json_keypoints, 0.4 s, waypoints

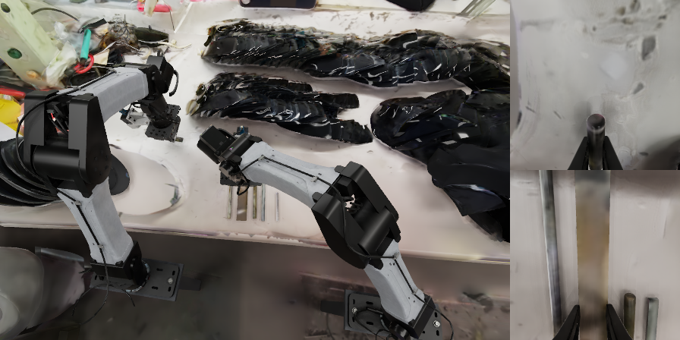R 291 88 14, 27 4 -96, 11 -99 -1, 26. L 377 310 32, 0 0 -100, 100 -5 0, 14. Camera -1 3 733, 40 7 -91, 15 -99 -1
{"right": {"points": [258.9, 83.8, 129.7, 288.4, 111.1, 14.3, 293.6, 65.0, 14.1]}, "left": {"points": [376.5, 309.7, 151.6, 393.5, 308.8, 31.6, 359.6, 310.5, 31.5]}}

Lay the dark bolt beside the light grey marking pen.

{"right": {"points": [258.9, 83.8, 127.8, 286.8, 105.5, 11.7, 290.9, 68.9, 11.7]}, "left": {"points": [376.4, 309.7, 152.8, 386.6, 309.2, 32.8, 366.6, 310.2, 32.8]}}
